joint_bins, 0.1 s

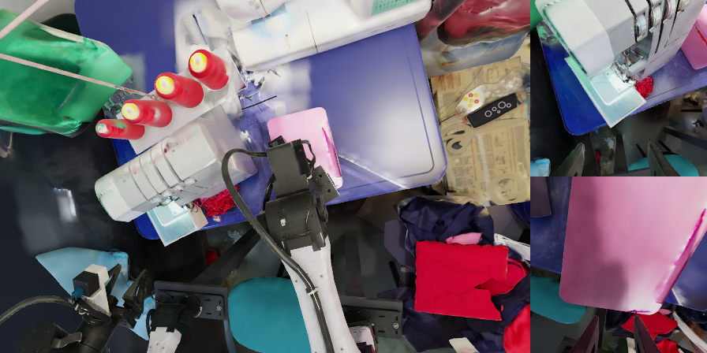R joints 16 111 105 -82 0 -15, 361 -128 162, 4 2 -100, 51 -86 0, 30. L joints 4 49 72 -76 8 10, 197 223 280, 61 -9 -79, -14 -99 0, 55. Camera 449 -199 839, -10 24 -97, -3 -97 -24

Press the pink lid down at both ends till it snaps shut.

128 128 128 128 128 128 84 128 128 128 128 128 128 152
